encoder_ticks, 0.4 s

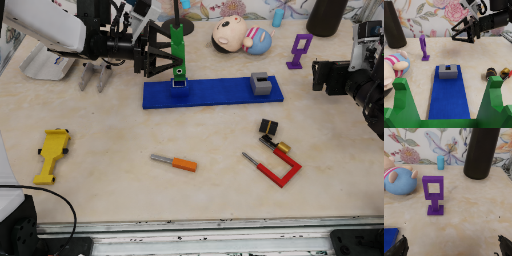R joints 0 89 16 58 0 -2, 378 -308 102, 96 -1 -26, 0 -100 3, 93. L joints -11 115 64 18 74 33, 394 62 136, 5 -99 -16, -100 -4 -2, 72. Camera -111 36 481, 63 -1 -77, -2 -100 -1
2046,3065,2231,2704,2052,2026,93,1918,3354,2774,2252,2886,2422,72

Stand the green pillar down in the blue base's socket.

2046,3065,2231,2704,2052,2026,93,1919,3370,2771,2253,2886,2427,57
